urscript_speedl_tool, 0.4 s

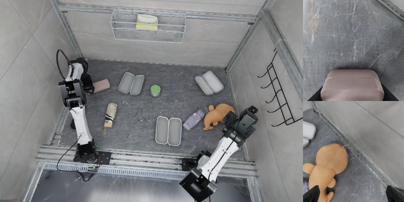R 473 784 344, 54 64 54, 71 0 -71, 93. L -411 962 665, 1 100 0, -43 1 90, 70. Camera 985, 2 86 51, 100 -2 0

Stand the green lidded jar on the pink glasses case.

speedl(in_tool([-0.002, -0.002, 0.002, 0.00, 0.00, 0.00]), a=5) # right
rq_move(0) # right
speedl(in_tool([0.001, -0.001, -0.002, 0.00, 0.00, 0.00]), a=5) # left
rq_move(0) # left
